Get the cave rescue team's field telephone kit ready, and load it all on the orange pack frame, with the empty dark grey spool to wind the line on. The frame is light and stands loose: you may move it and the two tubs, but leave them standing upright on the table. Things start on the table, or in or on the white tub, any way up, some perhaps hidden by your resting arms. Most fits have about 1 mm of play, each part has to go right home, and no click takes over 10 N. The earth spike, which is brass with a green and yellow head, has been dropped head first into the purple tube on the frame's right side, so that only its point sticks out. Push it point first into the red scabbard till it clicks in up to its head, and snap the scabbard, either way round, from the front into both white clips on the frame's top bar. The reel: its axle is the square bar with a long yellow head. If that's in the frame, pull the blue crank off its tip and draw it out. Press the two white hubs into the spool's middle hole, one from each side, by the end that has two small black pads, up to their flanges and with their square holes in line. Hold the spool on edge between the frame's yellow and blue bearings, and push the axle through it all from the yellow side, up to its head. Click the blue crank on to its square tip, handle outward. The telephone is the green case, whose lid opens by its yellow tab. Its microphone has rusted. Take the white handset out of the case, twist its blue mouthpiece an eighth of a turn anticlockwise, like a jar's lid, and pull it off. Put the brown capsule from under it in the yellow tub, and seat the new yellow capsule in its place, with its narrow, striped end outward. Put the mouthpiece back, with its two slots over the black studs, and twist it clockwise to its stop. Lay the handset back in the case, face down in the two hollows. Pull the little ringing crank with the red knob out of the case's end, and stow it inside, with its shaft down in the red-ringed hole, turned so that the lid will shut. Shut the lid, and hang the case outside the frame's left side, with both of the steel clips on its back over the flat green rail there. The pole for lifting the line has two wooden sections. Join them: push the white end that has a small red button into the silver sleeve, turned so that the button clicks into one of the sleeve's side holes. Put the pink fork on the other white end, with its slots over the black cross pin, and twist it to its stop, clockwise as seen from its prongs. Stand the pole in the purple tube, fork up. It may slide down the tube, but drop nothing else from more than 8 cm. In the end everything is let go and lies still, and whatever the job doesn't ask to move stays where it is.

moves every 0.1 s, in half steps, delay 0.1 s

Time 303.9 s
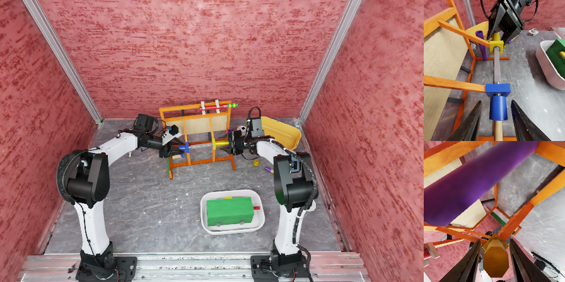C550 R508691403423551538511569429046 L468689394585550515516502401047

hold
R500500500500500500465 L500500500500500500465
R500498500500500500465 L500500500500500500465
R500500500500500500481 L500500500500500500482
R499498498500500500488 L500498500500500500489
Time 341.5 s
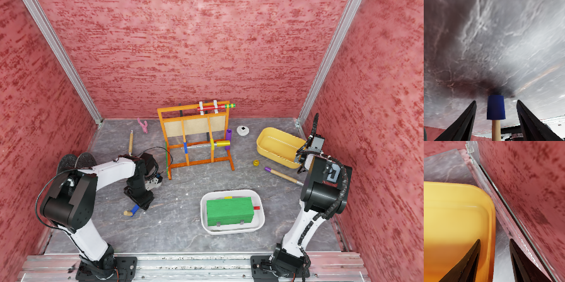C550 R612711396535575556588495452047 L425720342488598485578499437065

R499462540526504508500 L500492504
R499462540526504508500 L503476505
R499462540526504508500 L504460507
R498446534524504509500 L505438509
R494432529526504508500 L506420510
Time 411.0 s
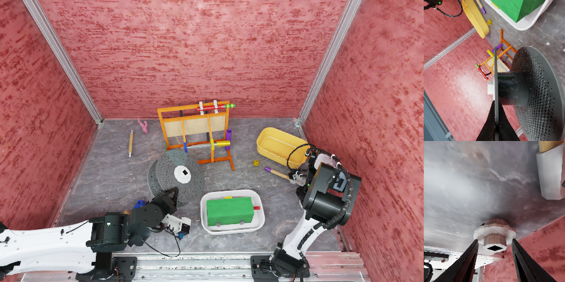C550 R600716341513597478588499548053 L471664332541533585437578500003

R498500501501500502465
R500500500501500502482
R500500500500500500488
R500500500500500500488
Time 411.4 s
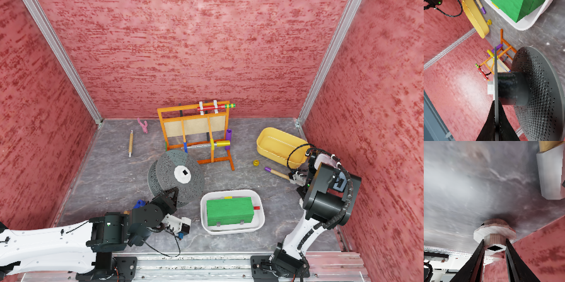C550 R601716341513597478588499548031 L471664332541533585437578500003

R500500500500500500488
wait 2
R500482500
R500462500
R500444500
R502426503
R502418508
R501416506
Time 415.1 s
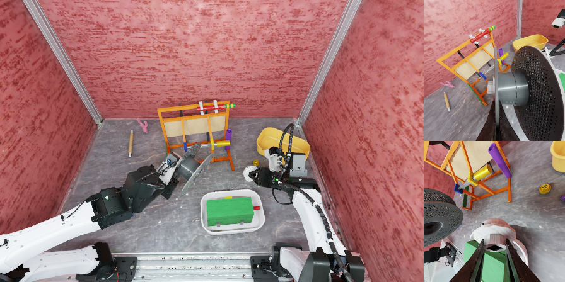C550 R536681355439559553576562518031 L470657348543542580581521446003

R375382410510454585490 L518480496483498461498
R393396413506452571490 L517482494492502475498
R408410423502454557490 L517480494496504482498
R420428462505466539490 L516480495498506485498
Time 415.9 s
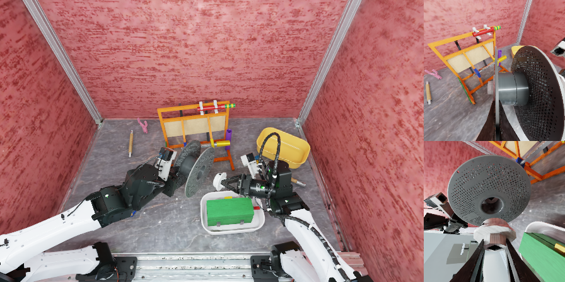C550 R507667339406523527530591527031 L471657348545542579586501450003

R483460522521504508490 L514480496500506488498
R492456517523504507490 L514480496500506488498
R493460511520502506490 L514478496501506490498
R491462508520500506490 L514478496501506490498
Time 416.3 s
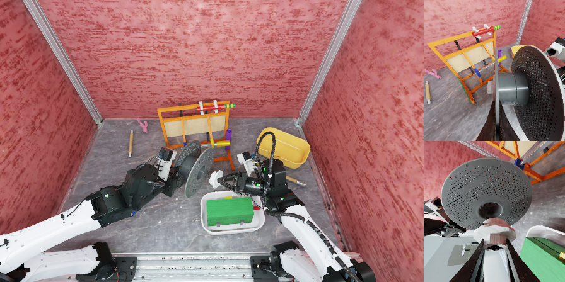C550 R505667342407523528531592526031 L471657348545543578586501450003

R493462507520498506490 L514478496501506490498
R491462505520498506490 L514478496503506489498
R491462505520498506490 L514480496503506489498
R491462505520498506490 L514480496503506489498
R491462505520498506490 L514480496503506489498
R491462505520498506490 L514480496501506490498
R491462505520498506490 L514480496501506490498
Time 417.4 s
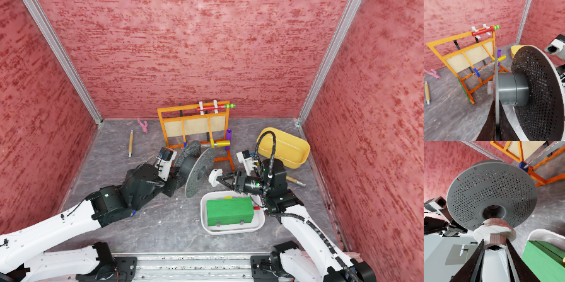C550 R504666342406521529529591530031 L471657348546543578586501449003

R498480504509500504490 L512480497503504489498
R498480504509500504490 L512480497503504489498
R499480503509500504490 L511480498503504489498
R499482503508500502490 L511482498502504492498
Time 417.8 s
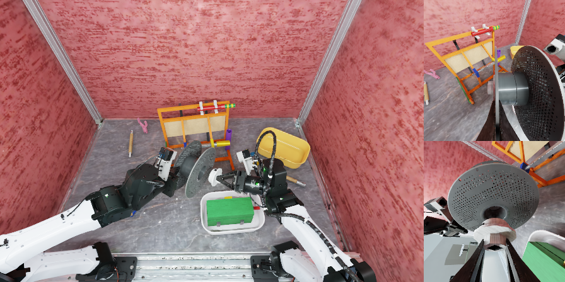C550 R504665342406520529529591531031 L471656348547542578586500449003

R499484503508500502490 L506484499501502494498
R499484503508500502490 L504486500
R499484503508500502490 L503488501
R499484503508500502490 L503490501
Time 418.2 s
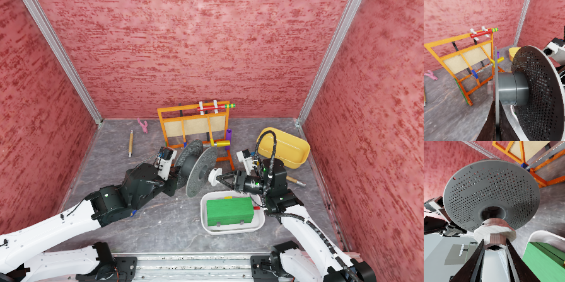C550 R504665342406520529529591531031 L472655348548541577585498448003

R499484503508500502490 L503492501
R499486503507500503490 L502492499
R499488503 L502492499
R500490500 L502492499
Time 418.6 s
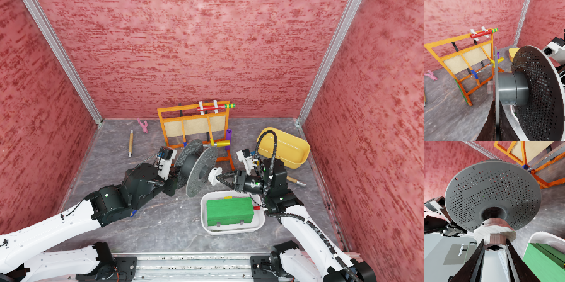C550 R504664342406519529528590533031 L472655348548541577585498448003

R500492500 L503492501
R500494500 L502492499
L502494499
L502496499
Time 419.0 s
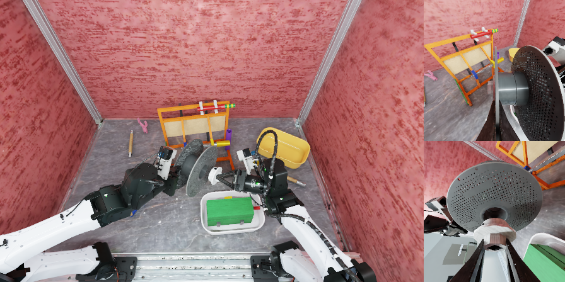C550 R504663342406518529528590534031 L472655348548541577585498448003

L502496499
L502494499
L502496499
L502496499
L502496499
L502496499
L500496500
L501496502
R494500501 L501496502
R488504503 L502496499
R482508504502500503490 L502496499
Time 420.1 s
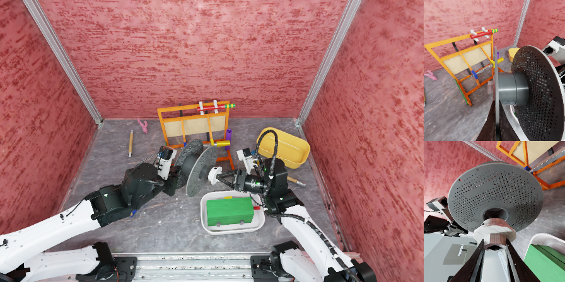C550 R504663342406517529527590535031 L472655348548541577585498448003

R481514507 L502496499
R486520508 L501496502
R488528507496504500490 L501496502
R487532506494504501490 L500496500
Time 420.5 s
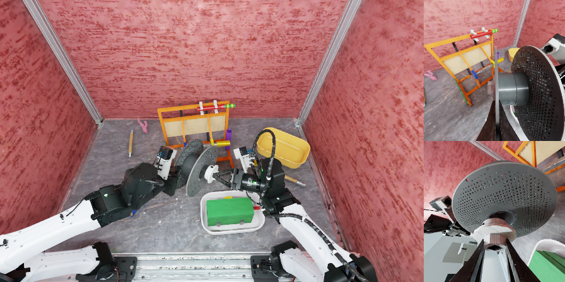C550 R501661343405514529525589538031 L472655348548541577585498448003

R489536505493502500490
R493538504493502500490
R499534503492504498490
R500534500492504498490
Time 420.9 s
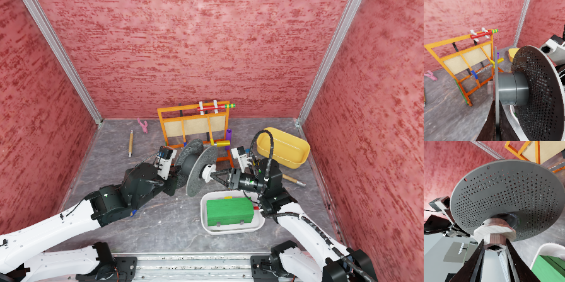C550 R499661343405512528523589539031 L472655348548541577585497448003

R502534499491502496490
R502536499491502496490
R502536499491502496490
R502536499491502496490
R502536499491502496490
R503536498491502496490
R503536498491502496490
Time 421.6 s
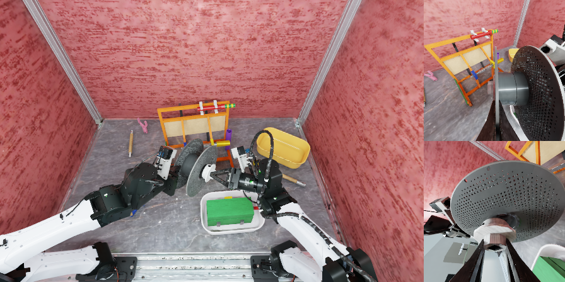C550 R499661344405511529522589539031 L472654348549541577585497448003

R502532499492502495490
R501526502493502497490
R501524502493502497490
R502524499493502497490
R502524499493502497490
R502524499493500497490
R502524499493500497490
R502524499493500497490
R502522499493502497490
R502522499496502498490
R502522499495502496490
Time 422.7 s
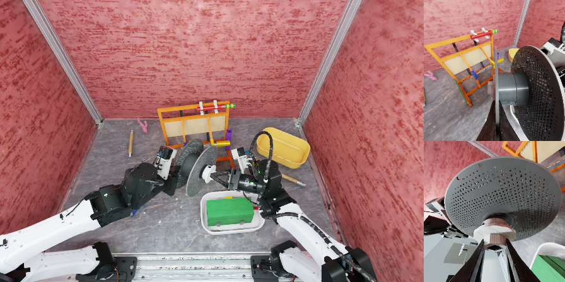C550 R499662344405512529523590538031 L472654348549541577585497448003

R502522499
R502522499493500497490
R502522499493500497490
R501530497493500497490
R503536498492502495490
R503540498490502495490
R503534498491502496490
R502530499492502495490
R502520499495500496490
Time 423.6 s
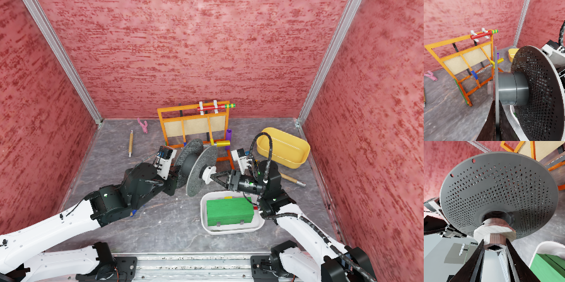C550 R499664343405513529524590537031 L472654348549541577585497448003

R500510500497500499490
R500510500
R501510502
R501512502
R501512502
R501512502
R501512502
R501512502
R501512502
R501512502
R501512502
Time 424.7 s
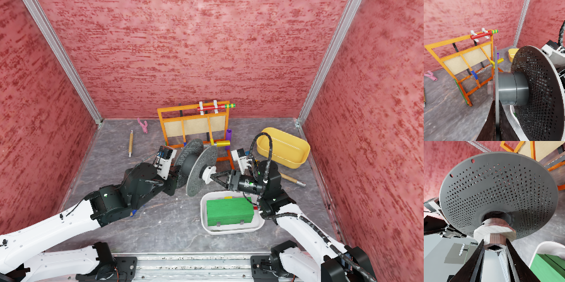C550 R499664343405513529523590536031 L472654348549541577585497448003

R500510500
R502508499
R502506499
R501506497
R502506499
R502506499
R501506497
R501506497
R502506499
R502506499
R501506497
R497506502499502498490
R491504505501502497490
R488504507
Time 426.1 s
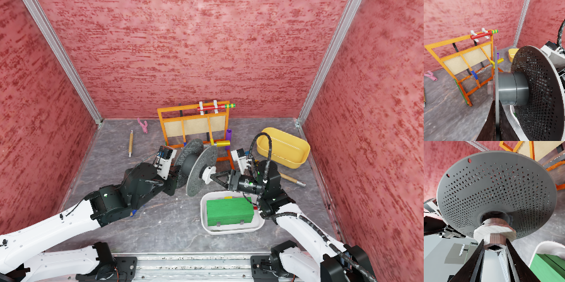C550 R499664344405513529524590536031 L472654348549541577585497448003

R486500508
R486494511
R486486511507500500490
R486482511507500500490
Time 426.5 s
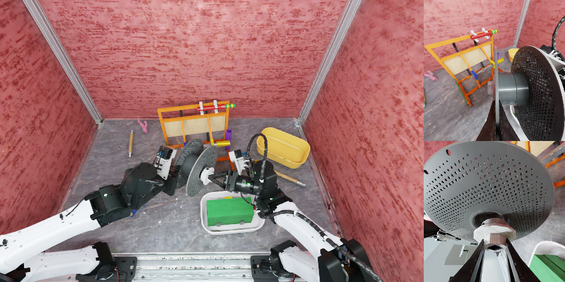C550 R497667345406516529526591533032 L472654348549541577585497448003

R486476511508500502490
R486476508508500502490
R490476506508498502490
R491476505508498502490 L503500498
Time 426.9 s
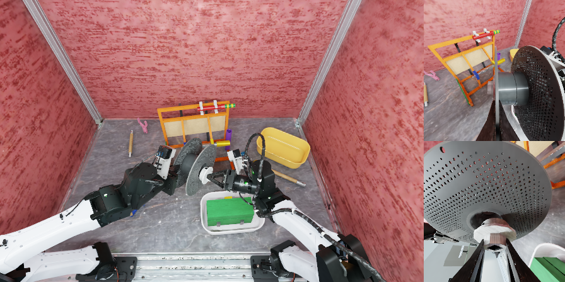C550 R496668346406517530527591533032 L472654348547540579586498449003

R493476504508498502490
R493476504508498502490 L503500498
R493476504508498502490 L503500498
R493476504508498502490 L503500498
R493476504508498502490 L503500498
R493476504508498502490 L505500497
R493478504508498502490 L505502497
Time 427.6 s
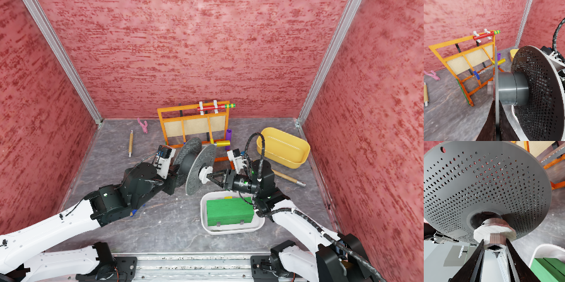C550 R496667346406516530527590533032 L471654349547540579586498450003

R496482500506498501490 L505506497
R496488500 L507508496
R497490499 L509512495
R497490499 L509512495
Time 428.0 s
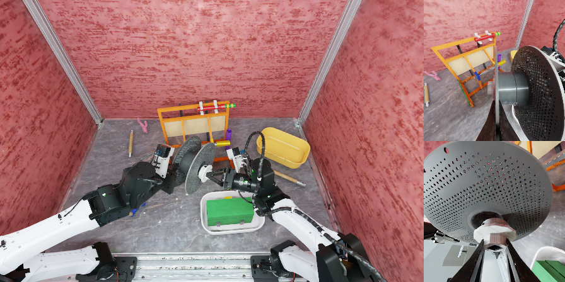C550 R495666346406516530526590535032 L471653349547539579587498450003

R497490499 L509510495
R497490499 L509512495
R497492499 L509512495
R497490499 L509512495
R497492499 L509512495
R497494499 L509512495
R499494498 L509512495
R499494498 L509512495
R497494499 L509510495
R499494498 L509510495
R499494498 L507510496
R499494498 L507510496
R497494499 L507510496
R499494498 L509510495
R502494496 L509510495
R507494493 L507510496
R511494491 L507510496
R517494490 L507510496
R520496487 L507510496
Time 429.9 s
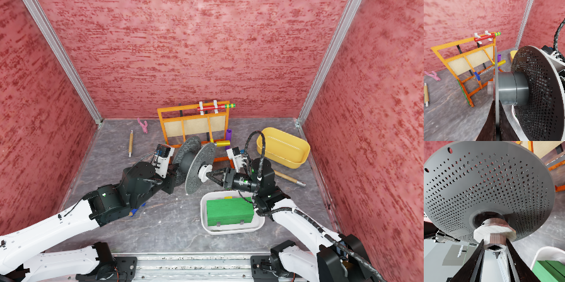C550 R496665346406515530526590536032 L471653349547539579586497450003

R519500489 L503510498
R515506491 L500508500
R512512493 L497508502
R510514494 L486506508502492503498
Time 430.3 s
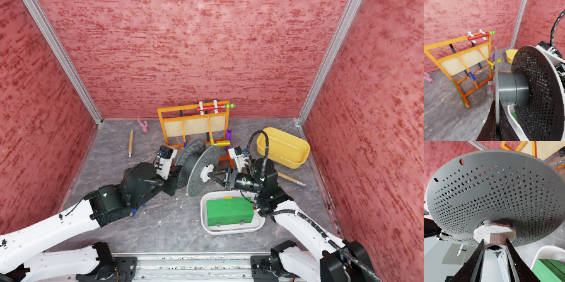C550 R497663345405514530525589538032 L474653347551540576584496446003

R510514494 L486506511502492503498
R510514494 L486506511502492503498
R510514494 L486506508502492503498
R510514494 L485506509502492503498
R510514494 L486506511502492503498
R509514495 L486506511502492503498
R509514495 L485508509502490503498
R505516497 L483510510501490506498
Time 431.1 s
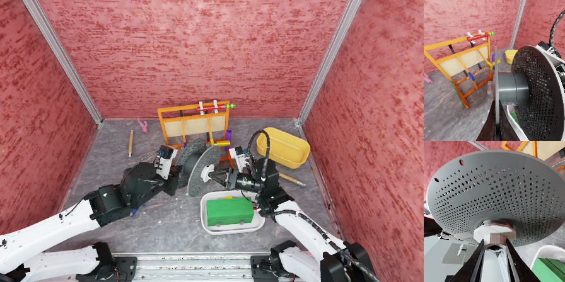C550 R497663345405513529524589538032 L474653347552539576583495445003

R505518497 L483510510501490506498
R504518495 L483510510501490506498
R507514493496504498490 L481510511501490506498
R509510492497506495490 L481510511501490506498
R513506490497508495490 L481510511501490506498
R513504490496508493490 L480512513501488506498
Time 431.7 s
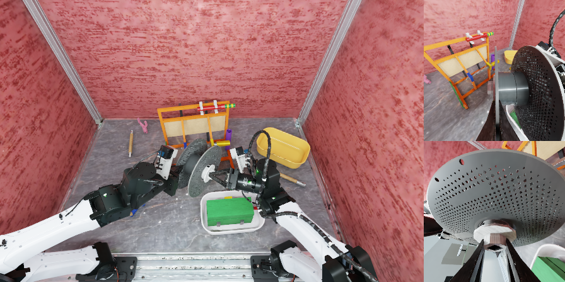C550 R498662344406514530525589538032 L475653347554539575583494444003

R509506495497506495490 L478512514500486507498
R505508497497504495490 L474514516501486509498
R503508501496504498490 L473514517501484509498
R502508503 L473514517501484509498
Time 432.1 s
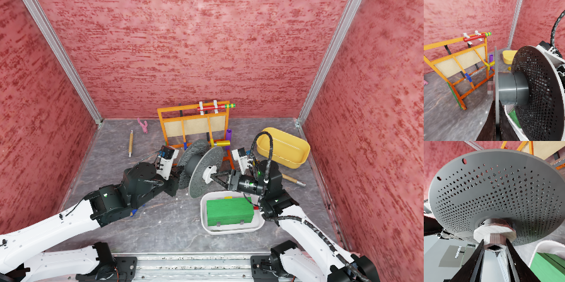C550 R499662343407515532527589537032 L476652346555539574582494443003

R502506503 L472512515502484508498
R502506503 L472512515502484508498
R502506503 L472512515502484508498
R502506503 L473512517502484508498
R502506503 L473512517502484508498
R501506502 L472512515502484508498
R501506502 L472512515502484508498
R501506502 L473512517502484508498
R501506502 L473512517502484508498
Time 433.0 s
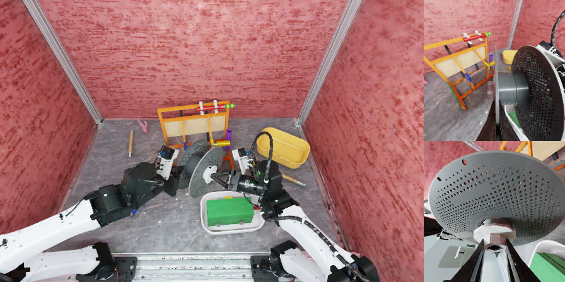C550 R499662343407516533528589537032 L476653346555539574582494443003

R500506500 L472512515502486508498
R503508501496502498490 L472512515502486508498
R503510501493502497490 L472512515502486508498
R503510501495502496490 L472512515501484509498
R500508500 L472512515502484508498
R500504500499500498490 L475510513501486506498
R500498500 L478510514501488506498
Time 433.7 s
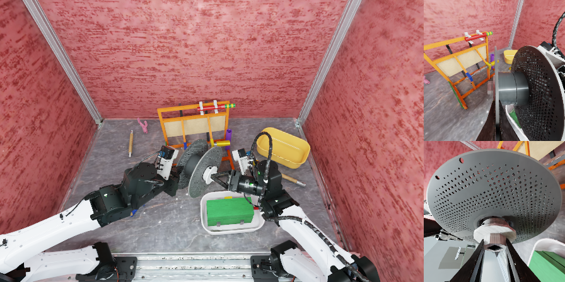C550 R500663343407517533529589535032 L475653346554539575583495444003

L480508513501488506498
L480508510501490506498
L480508510501490506498
L480508513501488506498
L478508511501490506498
L478508511501490506498
R498496501 L480508510501490506498
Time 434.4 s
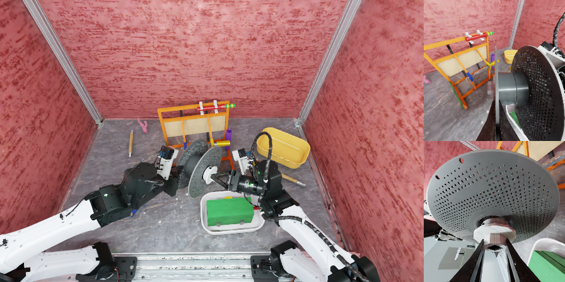C550 R500663343407518533530589535032 L475653347553539575583495444003

L482508509501490506498
L480508510501490506498
L478508511501490506498
L480508510501490506498
L480508510501490506498
L480508510501490506498
R500498496 L480508510501490506498
R502500492501502502490 L480508510501490506498
R502500492 L480508510501490506498
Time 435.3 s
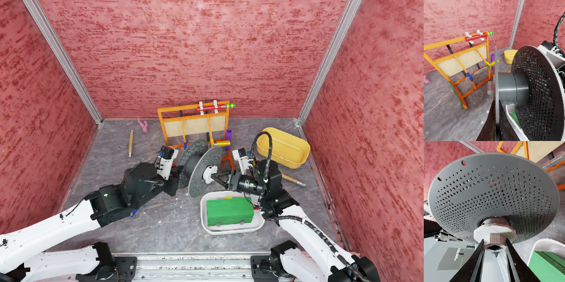C550 R500663343408518534530589535032 L475653347553539575583495444003

R503502493 L480508510501490506498
R501510497 L480508510501490506498
R501514497 L480508510501490506498
R501514497 L482508509500490504498
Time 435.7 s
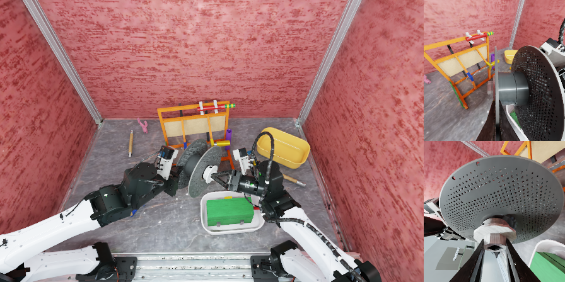C550 R500661342407516534529588538032 L475653347553539575583495445003

R501514497 L485508507500492504498
R501514497 L489506505499496503498
R501514497 L492504502
R501514497 L494504501
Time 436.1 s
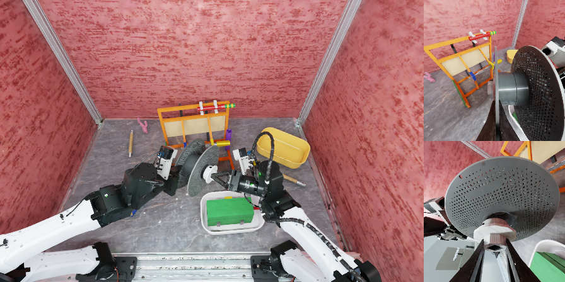C550 R500661342407516534529588538032 L473654347550539577584496447003

R501514497 L494504501
R501514497 L494502501
R502510499 L494502501
L494502501
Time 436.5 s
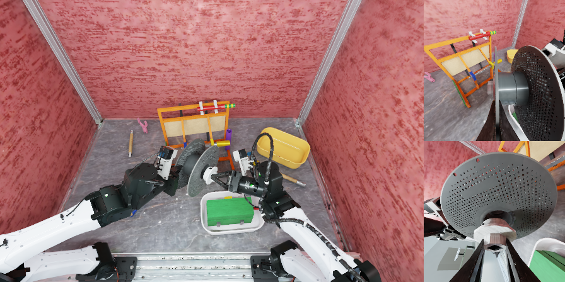C550 R500662342407517534529589536032 L473654347550540577584496447003

L494502501
L494502501
L494502501
L494502501
L494500501
L497498502
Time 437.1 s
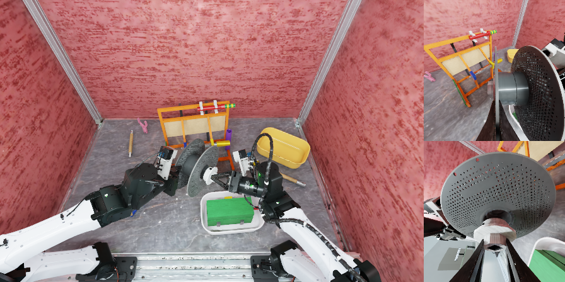C550 R500663342408517534529589535032 L473654347550540577585497447003

hold
hold
hold
hold
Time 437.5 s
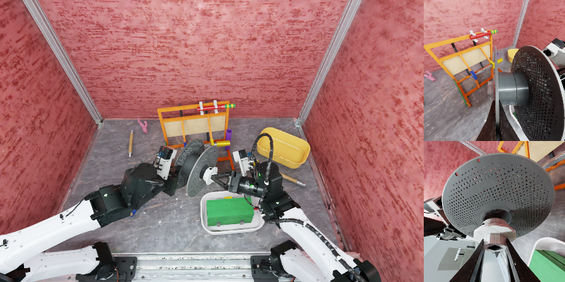C550 R500663342407517534529589535032 L473654348549540577585497447003

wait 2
R499506503500496500490
R499510506501494502490
R498516508499492503490
R499512506501492502490
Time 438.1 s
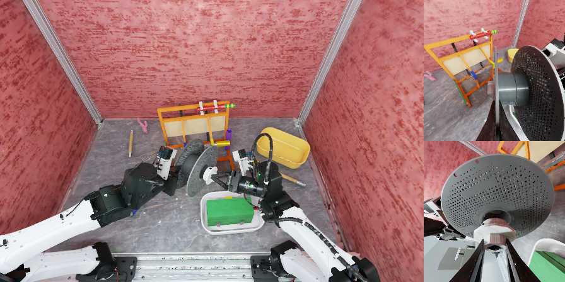C550 R500664343407517534529589536032 L473654348549540577585497447003

R498502501502492503490
R498494497504494502490
R500496496504496502490
hold
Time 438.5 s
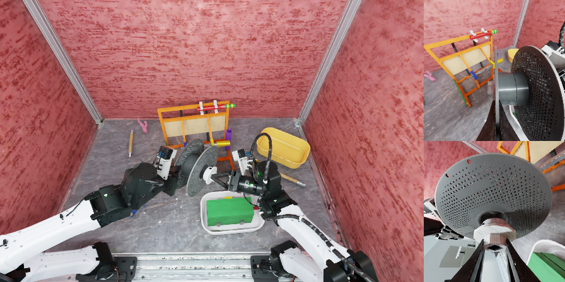C550 R500664344407516532527589536032 L473654348549540577585497447003

hold
hold
hold
hold
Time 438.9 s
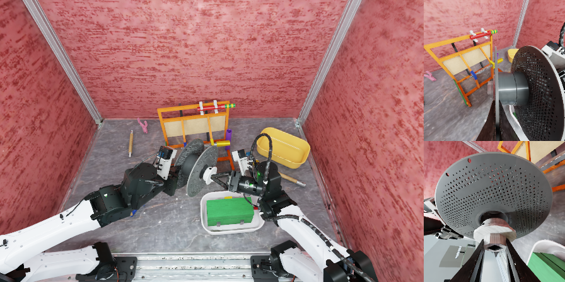C550 R500665343406515532527589537032 L473654348549540577585497447003

hold
hold
hold
hold
